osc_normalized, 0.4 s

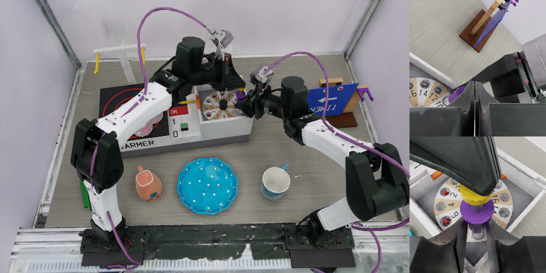R 379 -90 188, 60 76 -24, 79 -62 -1, 20. L 388 -84 272, 40 -87 -31, -73 -50 46, 0. Camera -193 7 938, 51 2 -86, -1 -100 -3

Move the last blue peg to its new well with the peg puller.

[0.001, -0.002, -0.005, 0.000, 0.000, 0.000, 1.00, 0.002, -0.004, -0.003, 0.000, -0.003, 0.002, 1.00]
